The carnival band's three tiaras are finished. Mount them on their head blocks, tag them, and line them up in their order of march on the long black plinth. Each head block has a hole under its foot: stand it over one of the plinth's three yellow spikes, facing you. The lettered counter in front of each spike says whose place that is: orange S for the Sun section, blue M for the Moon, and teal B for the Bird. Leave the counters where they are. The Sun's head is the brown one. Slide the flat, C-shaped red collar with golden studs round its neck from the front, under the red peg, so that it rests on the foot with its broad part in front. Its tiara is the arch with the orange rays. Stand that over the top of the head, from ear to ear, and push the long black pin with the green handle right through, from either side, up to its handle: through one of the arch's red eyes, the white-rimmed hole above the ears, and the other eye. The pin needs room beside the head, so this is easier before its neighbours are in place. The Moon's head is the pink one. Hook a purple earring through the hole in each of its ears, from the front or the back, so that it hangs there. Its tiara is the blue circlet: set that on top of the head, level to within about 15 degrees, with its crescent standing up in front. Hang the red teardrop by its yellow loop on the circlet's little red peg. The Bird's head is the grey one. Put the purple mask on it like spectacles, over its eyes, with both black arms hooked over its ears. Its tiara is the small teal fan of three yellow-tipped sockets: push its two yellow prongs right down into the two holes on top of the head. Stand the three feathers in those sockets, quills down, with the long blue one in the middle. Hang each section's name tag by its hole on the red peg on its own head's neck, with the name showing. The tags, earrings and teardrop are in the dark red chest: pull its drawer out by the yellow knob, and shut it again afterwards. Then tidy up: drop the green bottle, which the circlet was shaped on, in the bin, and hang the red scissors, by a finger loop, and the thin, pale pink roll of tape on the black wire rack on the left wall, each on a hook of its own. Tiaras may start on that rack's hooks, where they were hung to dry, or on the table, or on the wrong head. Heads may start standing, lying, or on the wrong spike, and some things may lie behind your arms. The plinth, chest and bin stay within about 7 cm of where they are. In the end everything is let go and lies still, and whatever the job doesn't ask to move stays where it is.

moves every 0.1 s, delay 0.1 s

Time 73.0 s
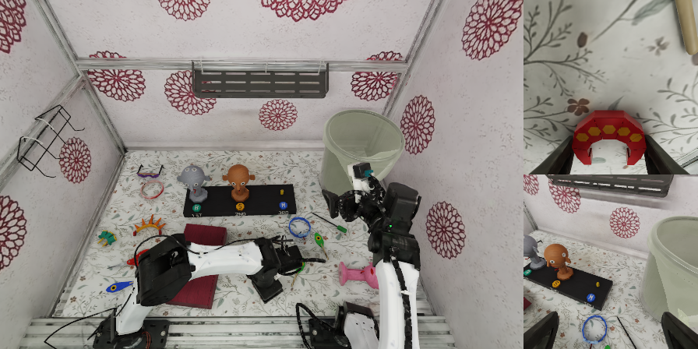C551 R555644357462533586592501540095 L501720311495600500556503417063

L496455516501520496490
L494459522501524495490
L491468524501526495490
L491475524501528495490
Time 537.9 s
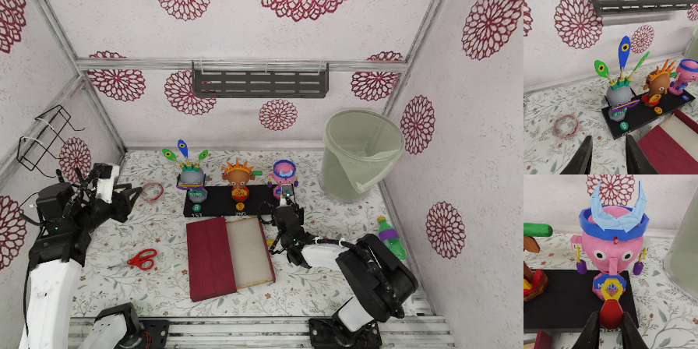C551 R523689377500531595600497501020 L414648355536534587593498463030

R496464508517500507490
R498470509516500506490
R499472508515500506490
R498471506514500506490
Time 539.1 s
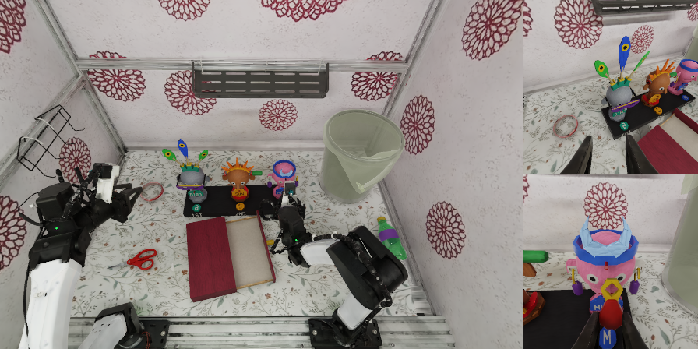C551 R524684381501518598600501499020 L414648355536534587593498463030

R497488500504499502490
R498495500
R498500500
R498501499
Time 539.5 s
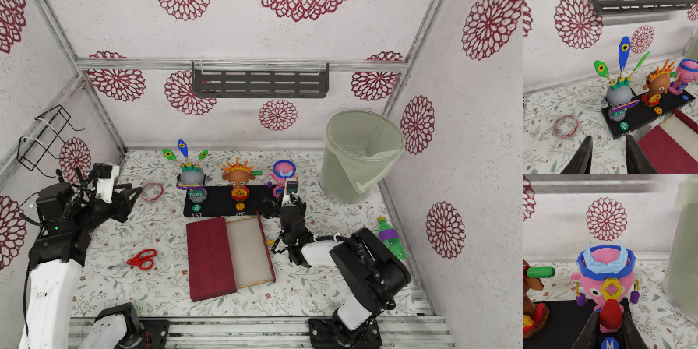C551 R524680381500514599600503499020 L414648355536534587593498463030

R498502499
R499502500
hold
hold
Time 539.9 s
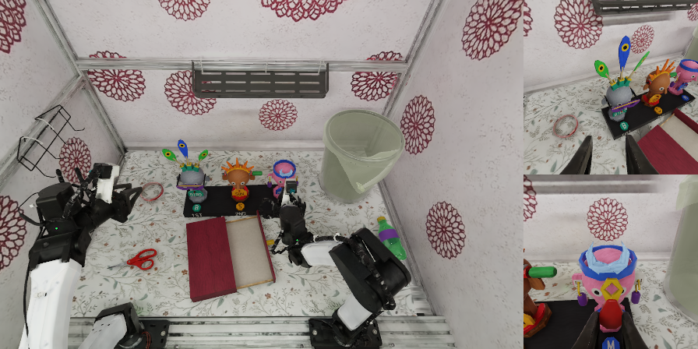C551 R524680381500514599600503500020 L414648355536534587593498463030

hold
R500502503498499498490
R500503506497498497490
R500503507496497496490
R499504508495497498490
R499505508494497500490
R499504506495498501490
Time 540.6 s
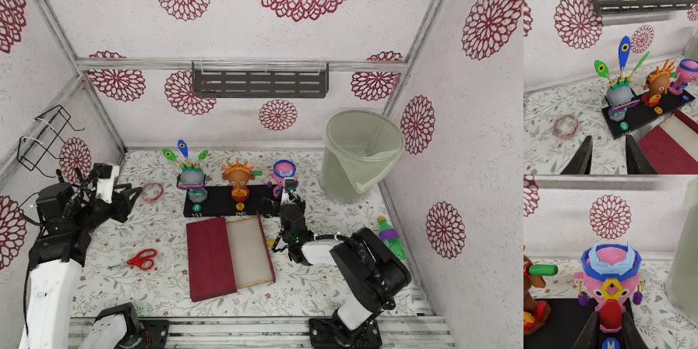C551 R523681382497517598600500503020 L414648355536534587593498463030

R499503504496499501490
R501502503497500502490
R501501502
R501500502
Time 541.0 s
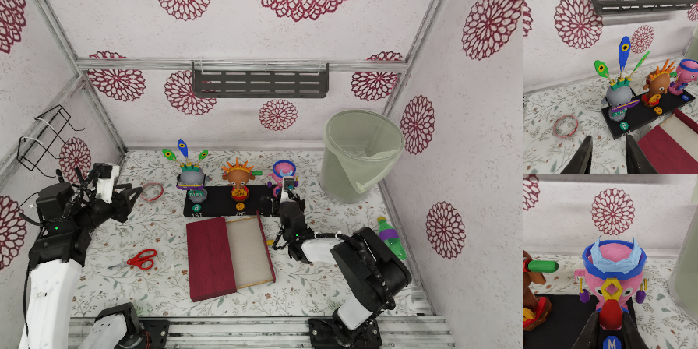C551 R522682383496520598600500504020 L414648355536534587593498463030

R502499503
R502498502
R501498502
hold
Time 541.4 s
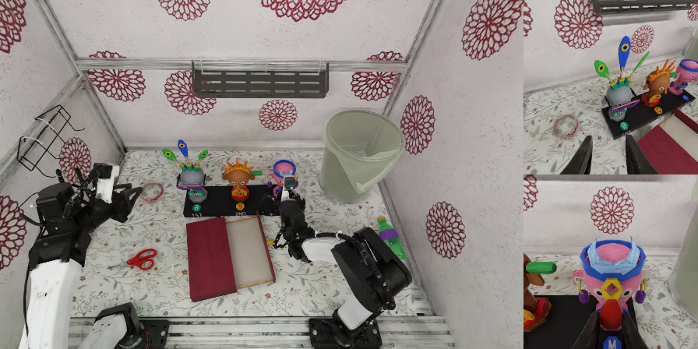C551 R523682383496521598600502504020 L414648355536534587593498463030

hold
hold
hold
R501503501498499495490
R502506503496498492490
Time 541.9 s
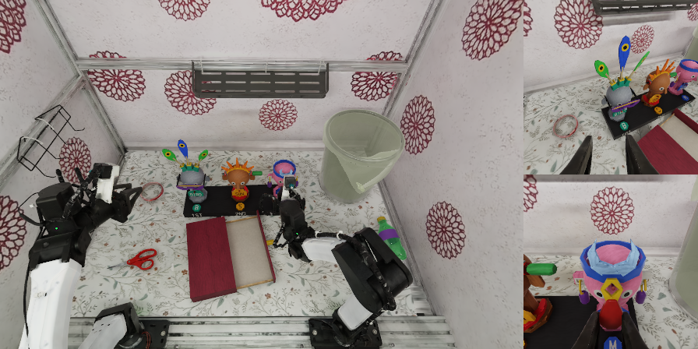C551 R523682384496521598600502504020 L414648355536534587593498463030

R502505503496498492490
R501505503496498496490
R499505502496498500490
R499503503496499502490
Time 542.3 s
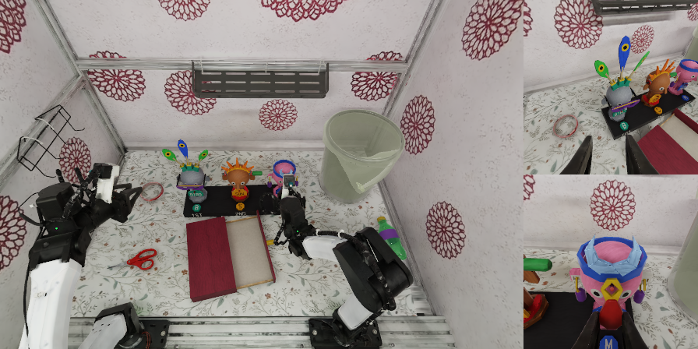C551 R523683385496525597600498505020 L414648355536534587593498463030

R499500505497499503490
R499500504498499502490
R500500502
hold
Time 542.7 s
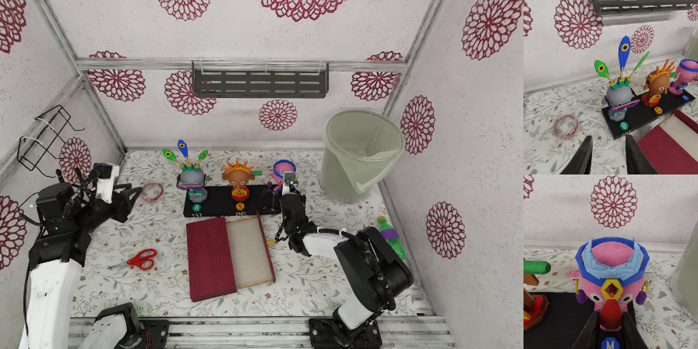C551 R523683386494527596600501506020 L414648355536534587593498463030

hold
hold
hold
hold
R500499500500501500526
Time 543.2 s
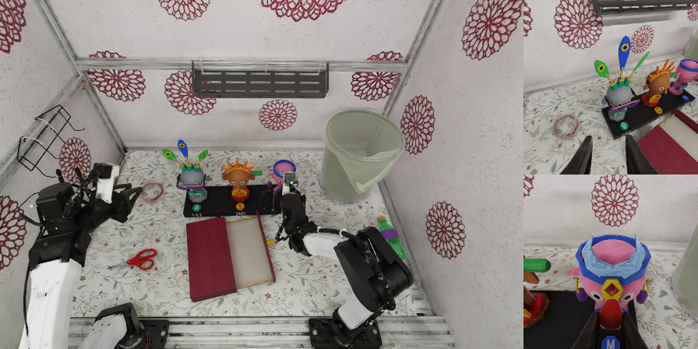C551 R523684386494528596600501506020 L414648355536534587593498463030

R500499500500500500526
R500499500500500500518
hold
hold
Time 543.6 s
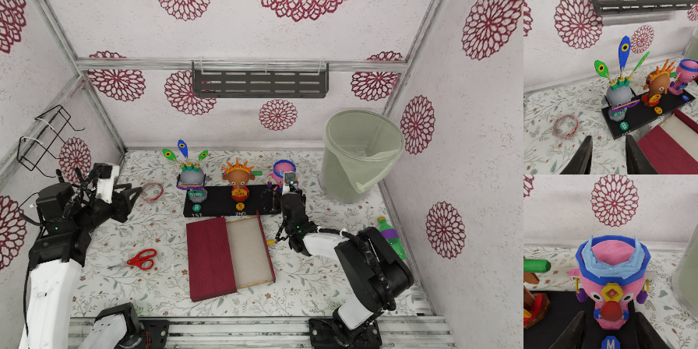C551 R523683386494528596600501506045 L414648355536534587593498463030

hold
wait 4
R500499491
R500497482
R500498471498497498500
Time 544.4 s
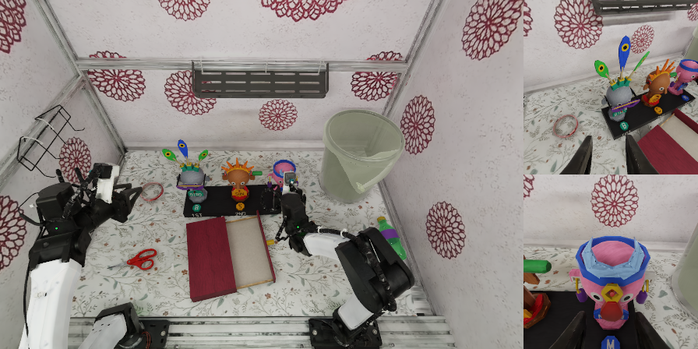C551 R523681385494527596600502506045 L414648355536534587593498463030

R500503463496495496500
R500511460492489491500
R500517460490484488500
R498523462488479485500
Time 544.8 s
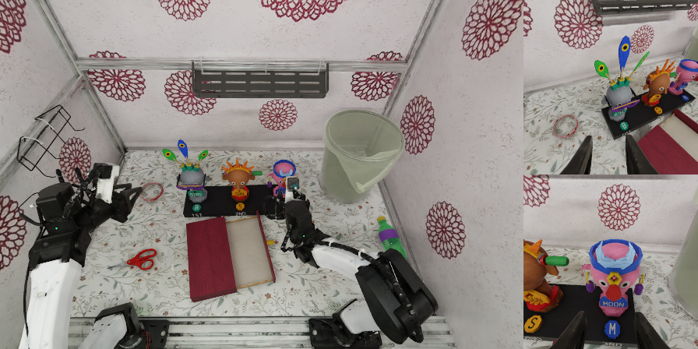C551 R524677374487527595599500514045 L414648355536534587593498463030

R495528464487476484500
R494532467486474483500
R493534468486474482500
R492535469486473482500
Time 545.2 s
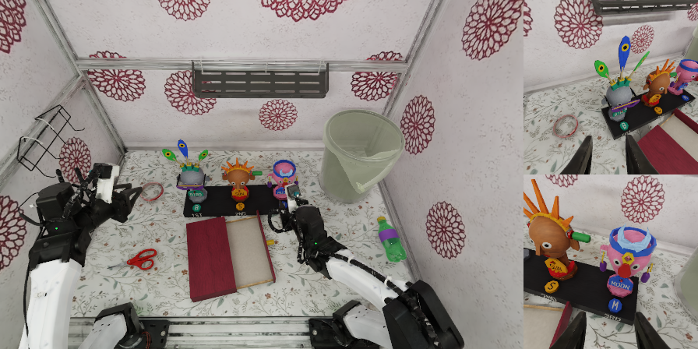C551 R523678366471537588593491535045 L414648355536534587593498463030

R492535469486472483500
R493535469486472483500
R492532469487472484500
R490527470488472485508
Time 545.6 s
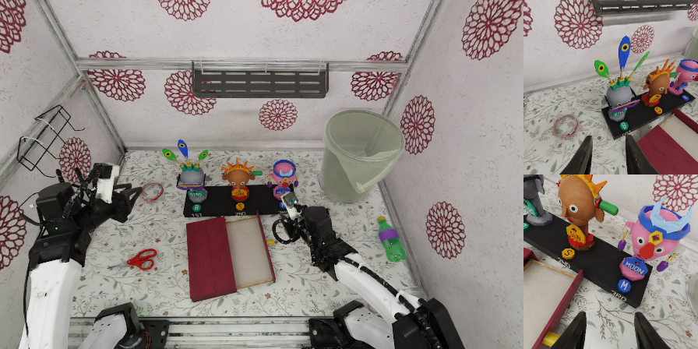C551 R522685359459551575581483556045 L414648355536534587593498463030

R490522472489472486508
R491519473489472487507
R492521472489472487500
R492523470488472487506
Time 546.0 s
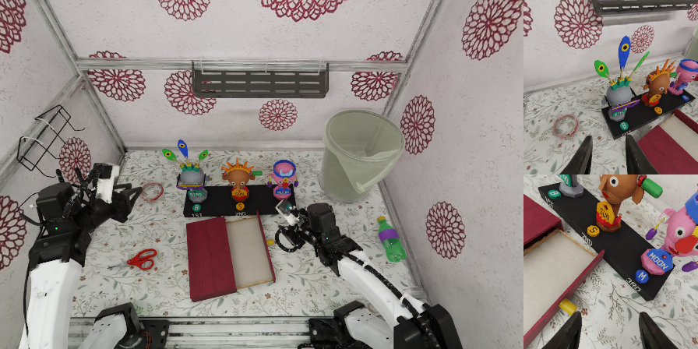C551 R521687353450561561563479574054 L414648355536534587593498463030

R493527469487472487505
R494527468486472487500
R495526468486472487500
R495525466486472487500
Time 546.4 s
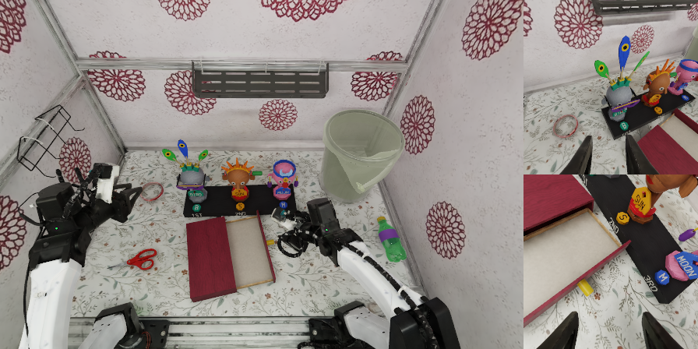C551 R519691348446572543541479589059 L414648355536534587593498463030

R495525465486472487500
R496526463486472488500
R497527463485472488500
R497528462485472488500
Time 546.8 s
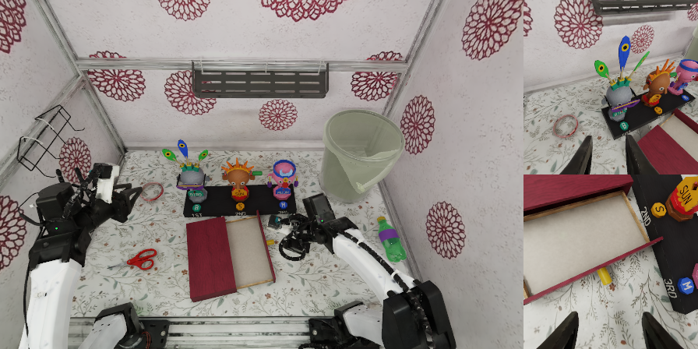C551 R518696342448582525518482597059 L414648355536534587593498463030

R497528462484472488500
R497530463485473488500
R498532464485473488500
R496538469487479491500
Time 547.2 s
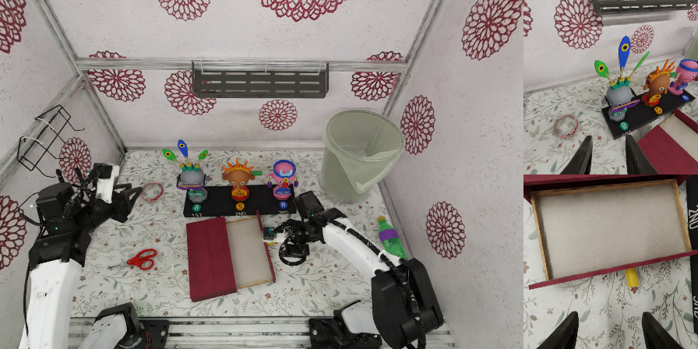C551 R516702336454589505492490599059 L414648355536534587593498463030

R495544474489485493500
R492542477491491495500
R490539478492495496500
R486528480493497496500
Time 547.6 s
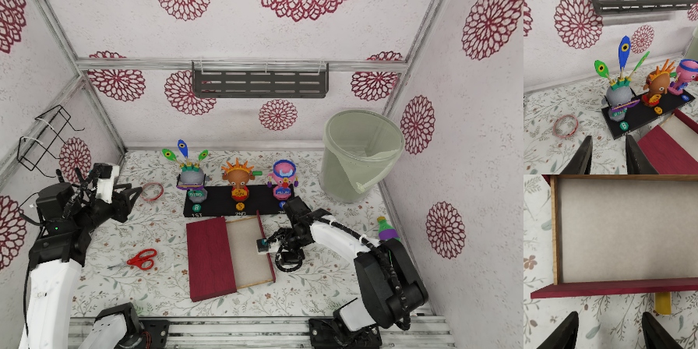C551 R512711332458591496480495598059 L414648355536534587593498463030

R482520482493499497500
R477515481493501497500
R473513479493501497500
R469512480493501497500
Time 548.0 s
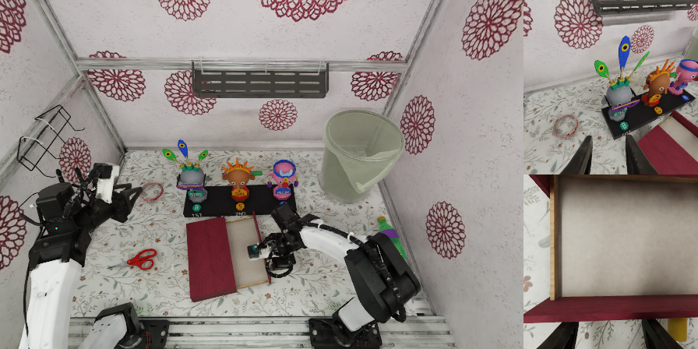C551 R504714330458591496478495598059 L414648355536534587593498463030

R468510481493501497500
R469511482493502497500
R472511483493502497500
R481511485494502497500
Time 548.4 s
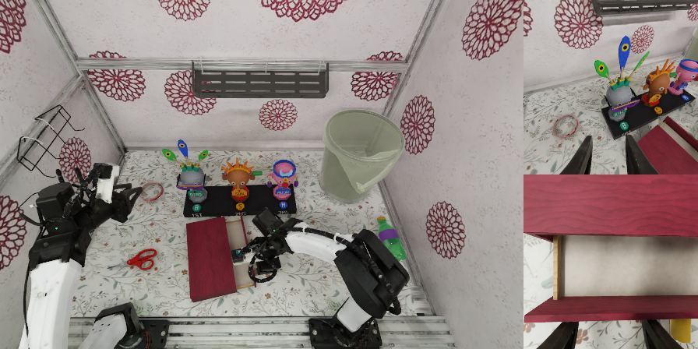C551 R493714327458591495478496598059 L414648355536534587593498463030

R484511486494501497500
R487511486494500497500
R487511486494500497500
R490511487495500497500
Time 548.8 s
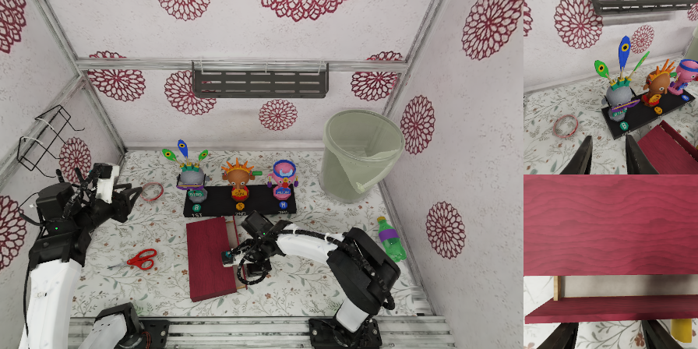C551 R487714325458591494479496598059 L414648355536534587593498463030

R493511488495500497500
R494511488495499497500
R495512488495499497500
R494512488495499497500
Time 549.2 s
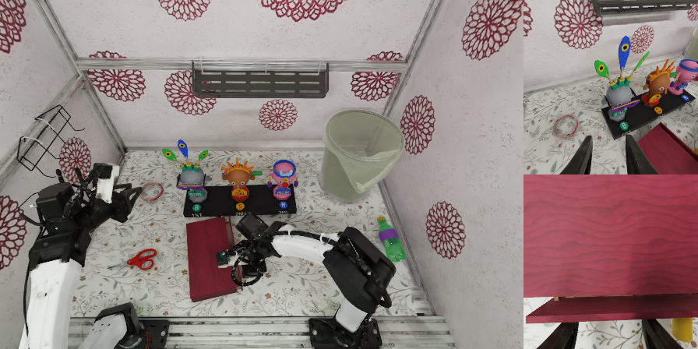C551 R484714325458591495480496598059 L414648355536534587593498463030

R494512488495499497500
R494511488495498496500
R497512489495498496500
R500512490495499496500
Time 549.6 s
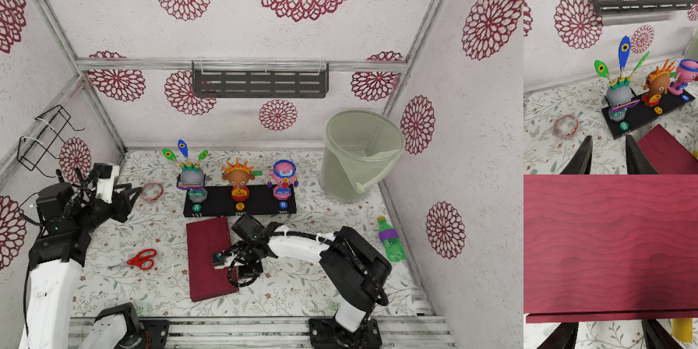C551 R482714324458590494479497598059 L414648355536534587593498463030

R502512490495499497500
R502512490495499497500
R502512490495499497500
R502512490495499497500
R502510490496499497500
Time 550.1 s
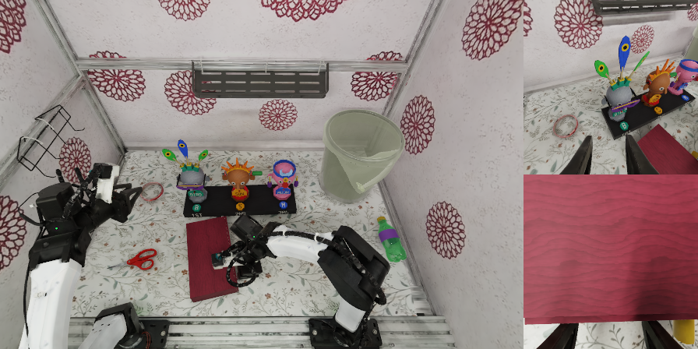C551 R482715324459591493480498598059 L414648355536534587593498463030

R502506492497499498500
R502503494
R502503494
R502503494
R502502495
R502502495
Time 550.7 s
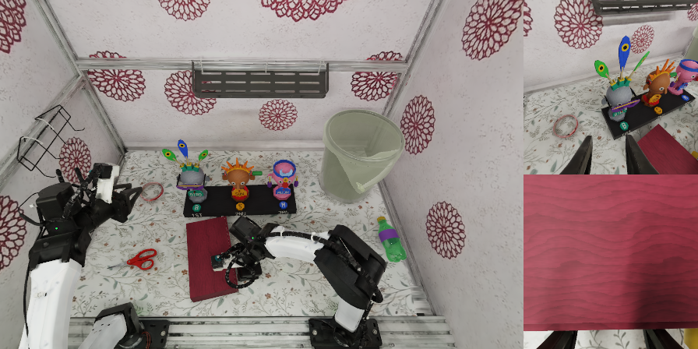C551 R482716323460591492479500598059 L414648355536534587593498463030

R501502496
R501502497
hold
hold
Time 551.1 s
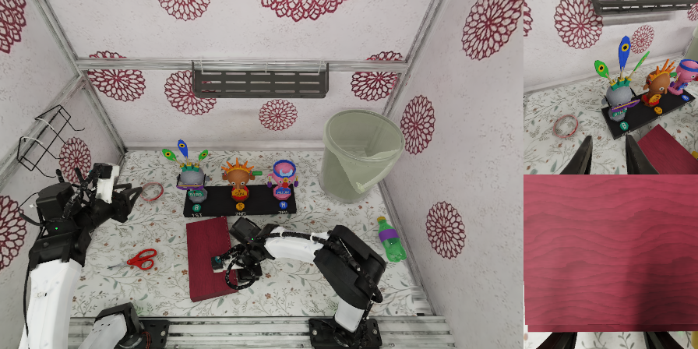C551 R482716322461591491479501598059 L414648355536534587593498463030

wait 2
R495500498500504500500
R489499495500509500500
R485499492500511501500
R481497492501513502500
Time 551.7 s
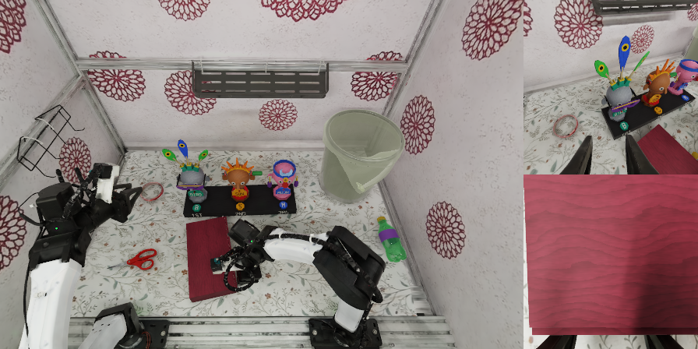C551 R481717318463592490482503598059 L414648355536534587593498463030

R479496495502514503500
R476494498503515504500
R475492499504515505500
R474492500504515505500
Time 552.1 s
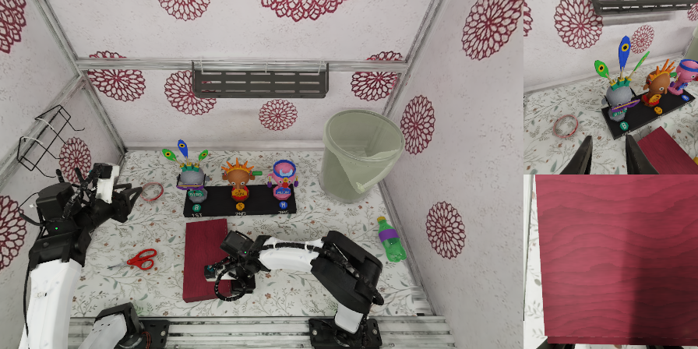C551 R478719313464593492492505600059 L414648355536534587593498463030

R474491502505514506500
R473491503505514506500
R473490504505513506500
R472490504505510507500
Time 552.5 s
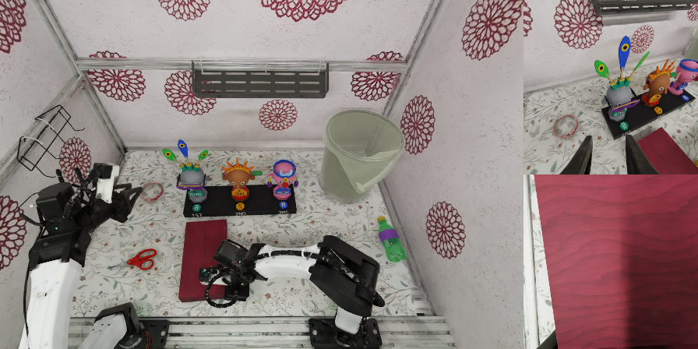C551 R476719310467594497504505600059 L414648355536534587593498463030

R471488505505508508500
R470486506506506509500
R470485506506504510500
R469484505506503510500
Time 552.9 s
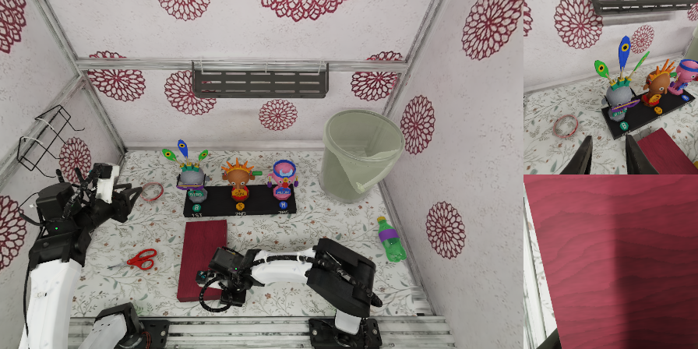C551 R474720307468595499511505599059 L414648355536534587593498463030

R469484505506503510500
R471484507505502510500
R473484509505501510500
R475484511505501510500
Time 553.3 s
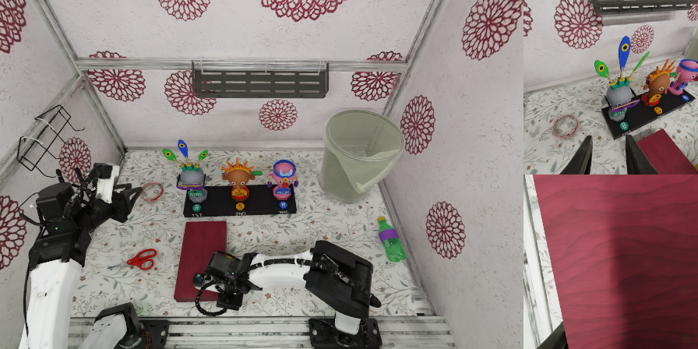C551 R473720306468595500512504599059 L414648355536534587593498463030

R475484511505500510500
R475484511506500510500
R475484511506500510500
R476484511505500510500
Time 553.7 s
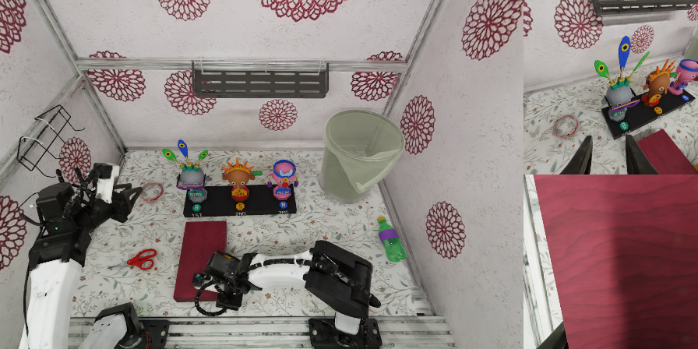C551 R472720306467595500512504599059 L414648355536534587593498463030

R480486511505501509500
R483487511505501508500
R487490509504501506500
R490491508504501505500
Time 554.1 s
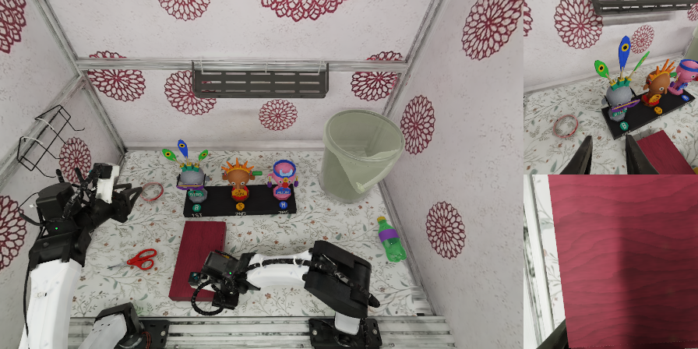C551 R469718307463593501512503599059 L414648355536534587593498463030

R493493507503501504500
R496495505502501503500
R499497503
R500498502
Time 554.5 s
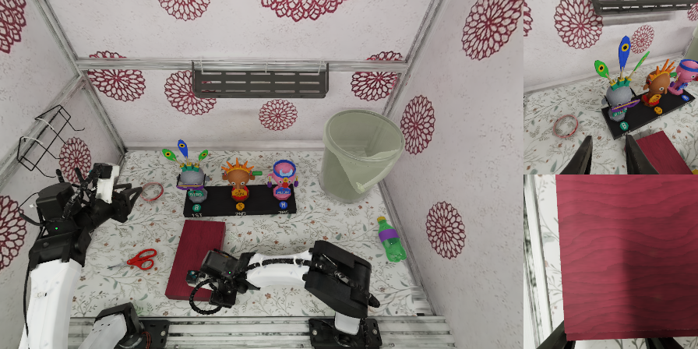C551 R466717308460592503512502599059 L414648355536534587593498463030

R501498501
R502499500
R502499500
R502499500
R502499500
R502499500
R502499500
R502500500
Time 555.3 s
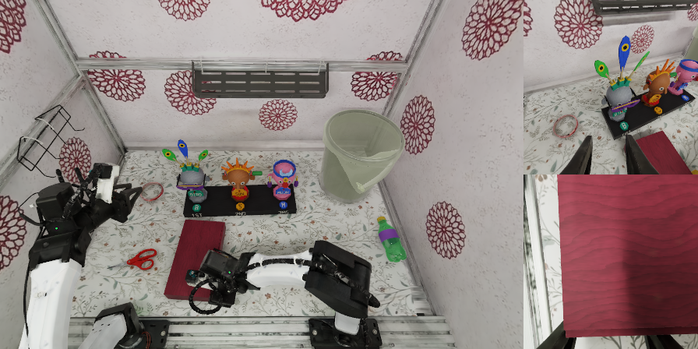C551 R466717308459591504512501599059 L414648355536534587593498463030

R503501499
R503502499
R503502499
R514498498499500497500
R525495497498500495500
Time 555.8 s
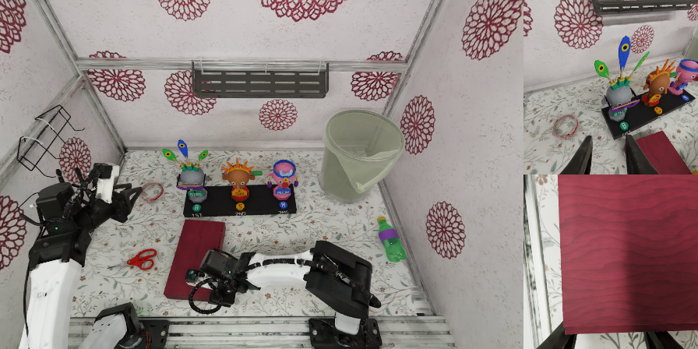C551 R466716308459591504512501599059 L414648355536534587593498463030

R531479496498501494500
R537471495497502491500
R552472497495507486500
R564476499493512481500
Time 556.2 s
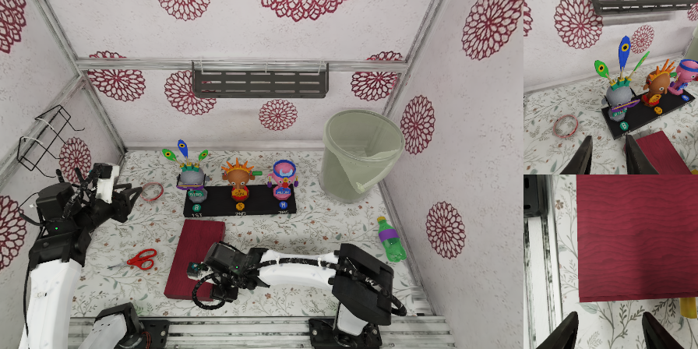C551 R468700310451587508513499599059 L414648355536534587593498463030

R573491499492515478500
R575502499491516477500
R572511497490516477500
R572516497489515478500
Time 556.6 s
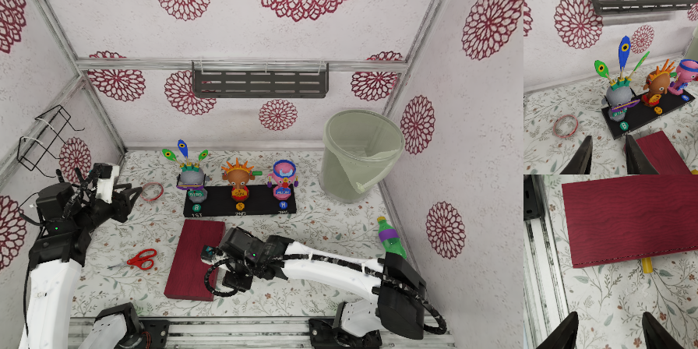C551 R481689315455588514527498596059 L414648355536534587593498463030

R573519497489515478500
R572521495488514478500
R572523494488514478500
R571524493487514479500
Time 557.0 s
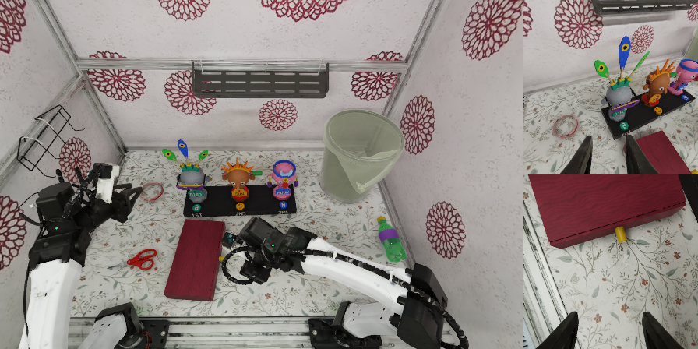C551 R495686320462590519541498591059 L414648355536534587593498463030

R571525492487513479500
R570525492487512480500
R569525491486511480500
R566525489486510481500
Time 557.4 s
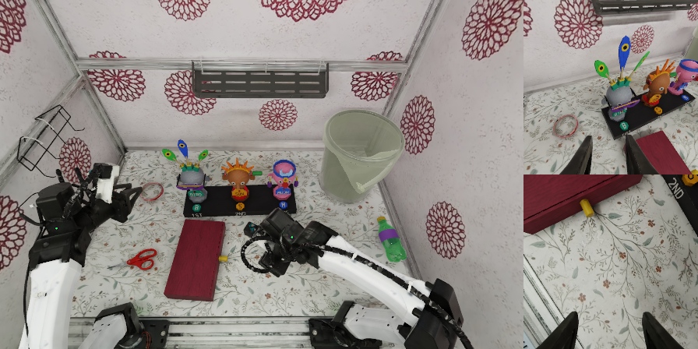C551 R511686325470592523555497584059 L414648355536534587593498463030

R565524488485510482507
R564524487485509483507
R562524486484509483505
R561524485483509484500
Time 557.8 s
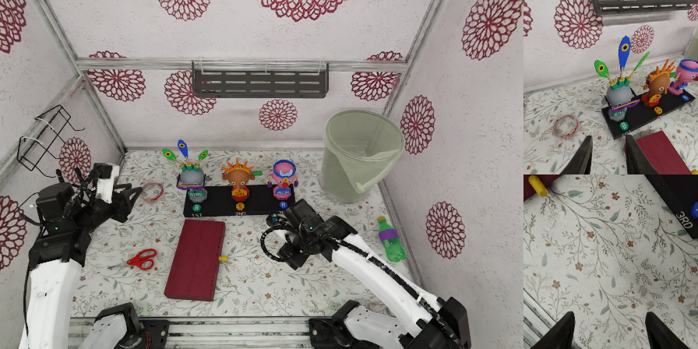C551 R526687331479594527566494575066 L414648355536534587593498463030

R559524484483509485500
R557523483482509486500
R555522482482508487508
R553522482481508488508
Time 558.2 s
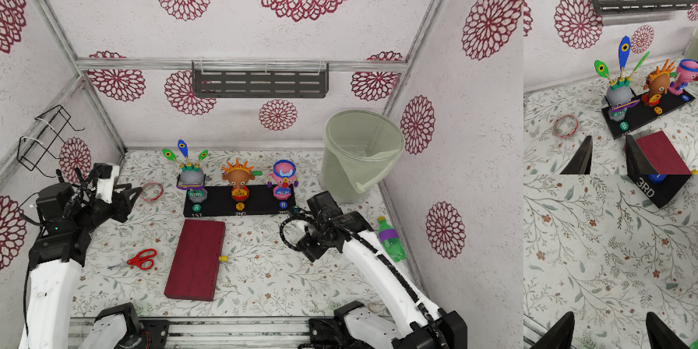C551 R542688336489595529576489564070 L414648355536534587593498463030

R551521482481509489500
R549521482481509490500
R547519483481510492500
R545517485482510493500
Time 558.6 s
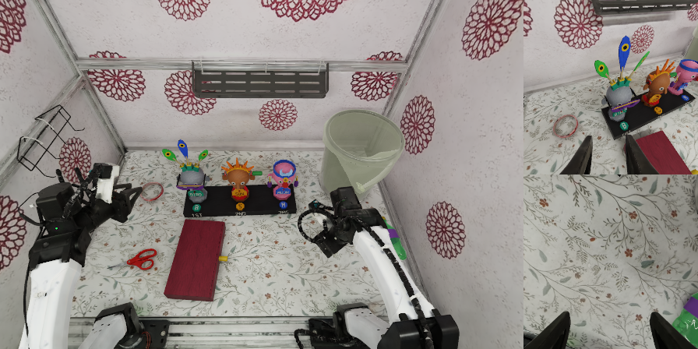C551 R558689340500596527584485553074 L414648355536534587593498463030

R543515487482510494500
R542515488483510495500
R541515489483511496500
R540516490484511496500
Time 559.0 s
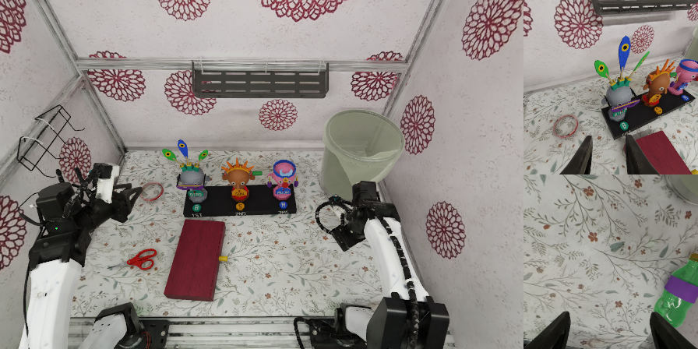C551 R574690343510597524590481540074 L414648355536534587593498463030

R539517490484512497500
R538517490484512498500
R538519490485513498500
R537520490485513499500
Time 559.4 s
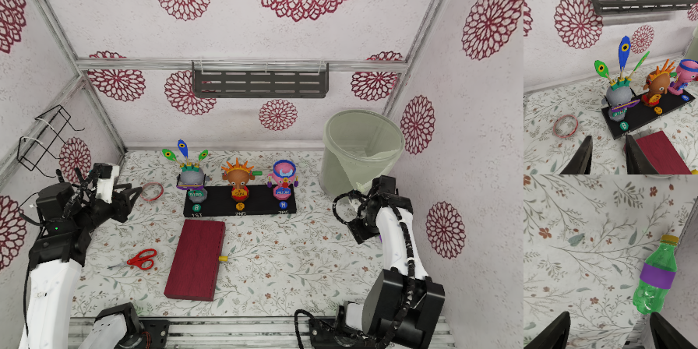C551 R589690348519596521593476527074 L414648355536534587593498463030

R536521490485514499500
R521519487485509501500
R517521486486509502500
R514523484486509503500
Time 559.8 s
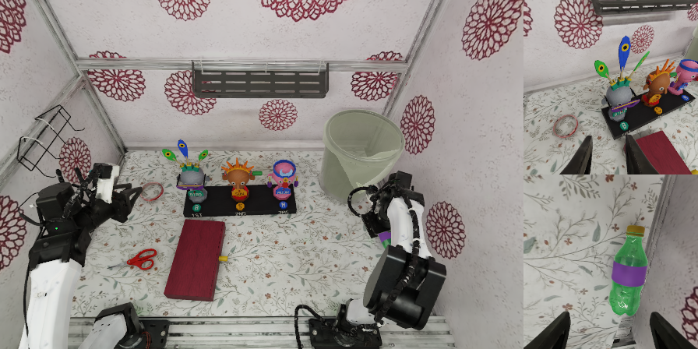C551 R601691351526595517594472516074 L414648355536534587593498463030

R516526485486510503500
R514526484486510503500
R509524484486509504500
R503521482486507505500
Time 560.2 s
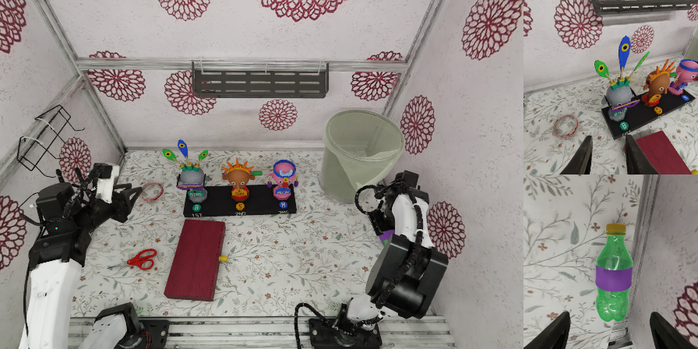C551 R609694353529595514595469509074 L414648355536534587593498463030

R500522481486506505500
R498523480486505506500
R497525479485505506500
R498526479485505507500
